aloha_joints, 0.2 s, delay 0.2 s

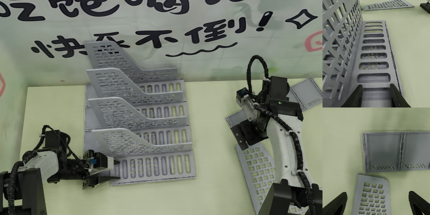R joints -12 102 76 -57 -1 -34, 345 -299 80, 13 0 -99, 37 -93 5, 93. L joints 4 110 47 -34 64 98, 268 99 25, 2 -90 -43, -100 -1 -1, 40. Camera 56 -22 1050, 36 -2 -93, -5 -100 0
[0.075, 1.920, 0.820, -0.588, 1.120, 1.710, 0.43, -0.211, 1.776, 1.327, -0.992, -0.022, -0.591, 0.99]

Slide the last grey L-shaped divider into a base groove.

[0.073, 1.933, 0.816, -0.592, 1.048, 1.723, 0.43, -0.236, 1.829, 1.270, -1.000, -0.004, -0.579, 1.00]
